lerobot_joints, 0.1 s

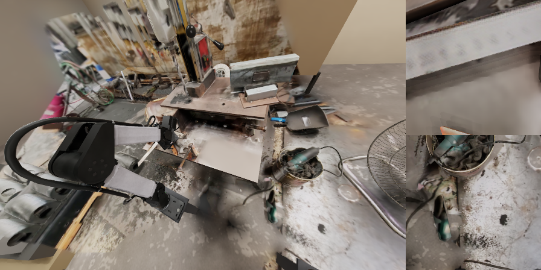R joints -13 78 99 -85 -5 -12, 277 -357 300, 46 -1 -89, 1 -100 1, 92. L joints 13 89 38 -14 -33 -47, 277 472 30, 22 62 -75, 93 -35 -2, 59. Camera 53 3 549, 49 41 -77, 42 -88 -21
{"right_j1.pos": -13.0, "right_j2.pos": 78.2, "right_j3.pos": 99.3, "right_j4.pos": -84.7, "right_j5.pos": -4.9, "right_j6.pos": -12.1, "right_grip.pos": 100, "left_j1.pos": 13.4, "left_j2.pos": 89.3, "left_j3.pos": 37.8, "left_j4.pos": -13.5, "left_j5.pos": -32.8, "left_j6.pos": -47.4, "left_grip.pos": 64}

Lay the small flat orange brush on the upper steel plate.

{"right_j1.pos": -13.0, "right_j2.pos": 78.2, "right_j3.pos": 99.3, "right_j4.pos": -84.7, "right_j5.pos": -4.9, "right_j6.pos": -12.1, "right_grip.pos": 100, "left_j1.pos": 14.5, "left_j2.pos": 91.1, "left_j3.pos": 36.6, "left_j4.pos": -10.4, "left_j5.pos": -31.3, "left_j6.pos": -46.2, "left_grip.pos": 64}
